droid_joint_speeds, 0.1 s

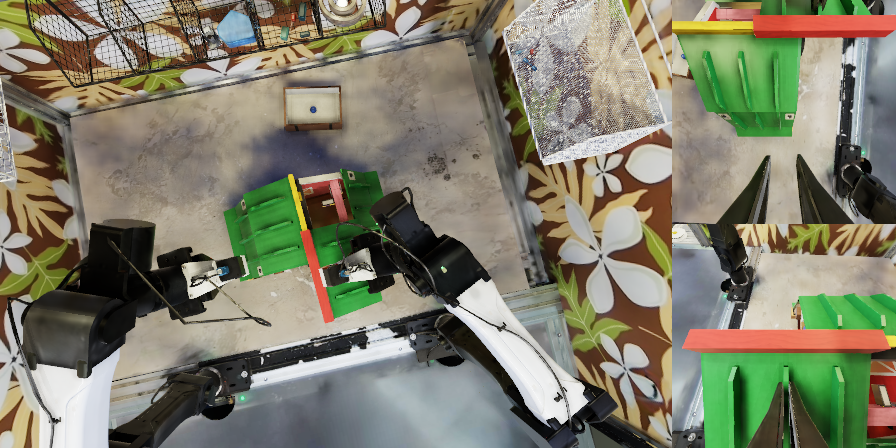R joints 25 77 69 -59 -42 -59, 212 -75 227, -4 72 -69, 100 6 0, 5. L joints -21 91 104 -92 24 64, 252 137 283, 3 -43 -90, -100 -6 -1, 27. Camera 248 -70 867, 8 -2 -100, -21 -98 0

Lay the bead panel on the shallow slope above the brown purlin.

[-0.03, 0.09, 0.08, 0.00, -0.01, -0.03, 1.00, 0.00, 0.00, 0.00, 0.00, 0.00, 0.00, 0.70]
